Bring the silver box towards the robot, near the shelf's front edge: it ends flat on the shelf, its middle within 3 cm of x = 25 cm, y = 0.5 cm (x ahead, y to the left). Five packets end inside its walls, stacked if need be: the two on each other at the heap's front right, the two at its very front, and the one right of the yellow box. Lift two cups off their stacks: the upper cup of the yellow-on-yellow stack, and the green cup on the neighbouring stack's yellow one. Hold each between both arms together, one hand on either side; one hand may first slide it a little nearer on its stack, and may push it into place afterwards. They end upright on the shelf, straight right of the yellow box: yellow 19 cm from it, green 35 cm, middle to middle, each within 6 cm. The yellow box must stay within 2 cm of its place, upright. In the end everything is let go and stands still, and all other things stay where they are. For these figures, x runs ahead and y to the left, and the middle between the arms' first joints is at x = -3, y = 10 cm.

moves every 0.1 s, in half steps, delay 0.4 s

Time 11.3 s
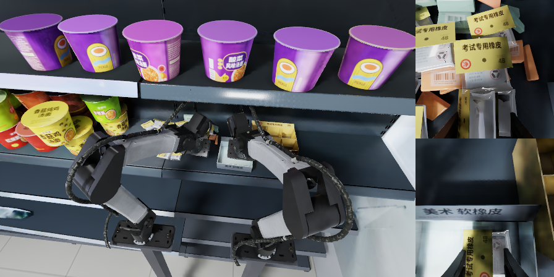C545 R532661392508582556599499486042 L493662399515578560598497479055

R520472471503506488510 L485484487499500510490
R522450461509506487500 L479442477507496512490
R519432453518496491500 L480410469513492509490
R519428449518488493500 L487382475520488503490
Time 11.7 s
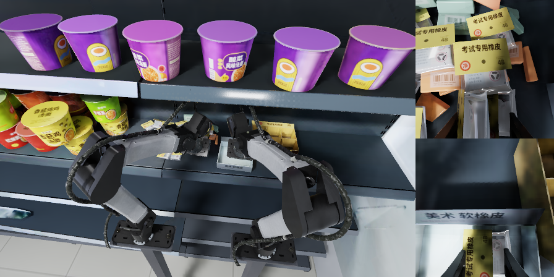C545 R532661393508582556599500486047 L493662399516578560598497479054

R537442452518470497500 L517408489518484501490
R552462457514454495500 L542448496510480503490
R588474461518448495506 L586490497504480508490
R598472465526440495506 L614510498502480508490
